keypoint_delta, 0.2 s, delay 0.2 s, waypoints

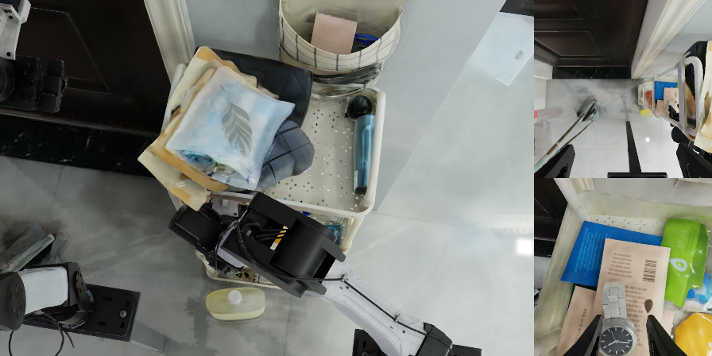R -78 1228 354, 2 75 66, 100 2 -5, 42. L -329 768 404, 6 89 45, 99 1 -15, 94. Camera 1299, 0 95 32, 100 0 0

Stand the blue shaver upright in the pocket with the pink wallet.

R503466470492496504501498504 L500500500504500499496500501
